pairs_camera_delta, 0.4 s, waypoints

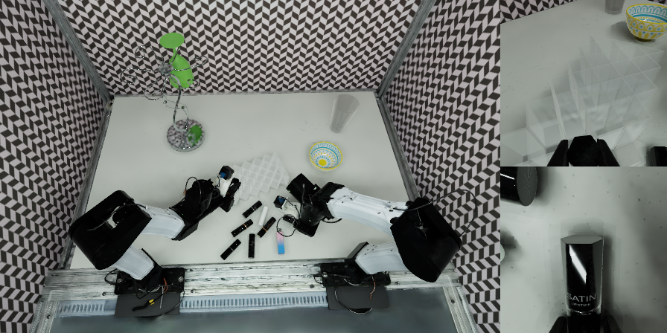R 168 190 954, -11 46 88, 47 -76 45, 28. L -48 55 954, 60 -42 68, 76 56 -32, 21. Camera 933, 0 -50 -86

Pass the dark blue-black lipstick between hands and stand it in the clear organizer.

R: grip=-18 | L: position x=+0 y=+1 z=+0 grip=+13
